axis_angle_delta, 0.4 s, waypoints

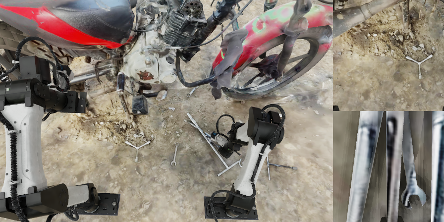R 302 -334 14, 9 10 -99, 72 -70 0, 8. L 282 321 490, 48 -2 -88, -1 -100 2, 94. Camera -84 -5 1048, 53 0 -85, 3 -100 2

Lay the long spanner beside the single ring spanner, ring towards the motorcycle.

right position: -0.4 0.5 4.8; rotation: -0.05 0.85 -0.53 1.0; gripper: 0.0
left position: 0.0 0.0 0.0
